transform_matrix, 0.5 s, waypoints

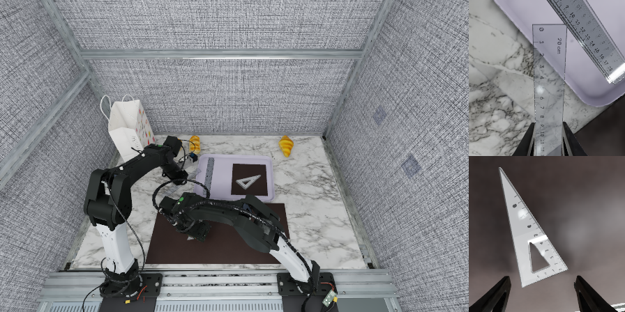R 172 100 27, 0 1 -100, -37 -93 -1, 69. L 397 177 69, 15 -17 -97, -71 -70 1, 27. Camera -126 -52 876, 64 0 -77, -1 -100 0
right matrix: 0.927 -0.374 -0.004 0.172 -0.374 -0.927 0.010 0.100 -0.007 -0.007 -1.000 0.027; gripper: 0.069
left matrix: 0.689 -0.710 0.146 0.397 -0.690 -0.704 -0.168 0.177 0.222 0.015 -0.975 0.069; gripper: 0.027

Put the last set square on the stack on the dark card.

right matrix: 0.933 -0.361 -0.001 0.176 -0.361 -0.933 0.001 0.099 -0.002 -0.001 -1.000 0.020; gripper: 0.070
left gripper: 0.016
